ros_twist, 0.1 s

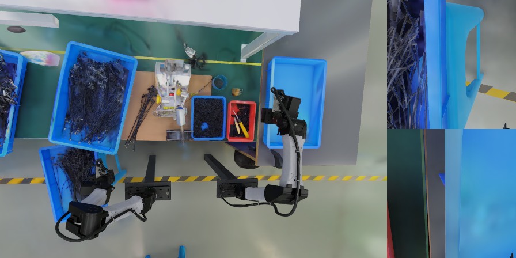R 402 -334 130, 16 -25 -95, -1 -97 25, 78. L 59 494 -154, 14 26 -96, 15 -96 -24, 77. Camera 422 185 1099, -9 -15 -98, 1 -99 15

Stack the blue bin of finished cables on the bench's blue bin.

right_twist: {linear: {x: 0.000, y: 0.000, z: 0.000}, angular: {x: 0.00, y: 0.00, z: 0.00}}
right_gripper: {position: 0.077}
left_twist: {linear: {x: 0.000, y: 0.000, z: 0.000}, angular: {x: 0.00, y: 0.00, z: 0.00}}
left_gripper: {position: 0.076}
